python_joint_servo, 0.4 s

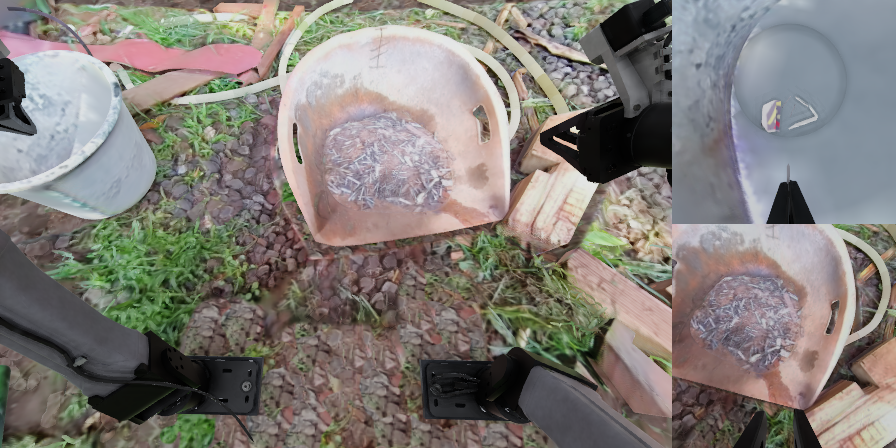R joints -22 69 68 -57 -28 -38, 298 -259 275, 60 28 -75, 41 -91 -1, 19. L joints 34 121 122 -82 -1 14, 358 478 211, 9 11 -99, 34 -94 -7, 1. Camera 53 0 590, 37 2 -93, 2 -100 -2
right.servo_j([-0.383, 1.200, 1.180, -1.002, -0.495, -0.669])
right.gripper.move(0.019)
left.servo_j([0.596, 2.115, 2.124, -1.434, -0.026, 0.247])
left.gripper.move(0.001)

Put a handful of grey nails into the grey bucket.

right.gripper.move(0.020)
left.servo_j([0.609, 2.273, 2.010, -1.316, 0.010, 0.296])
left.gripper.move(0.000)
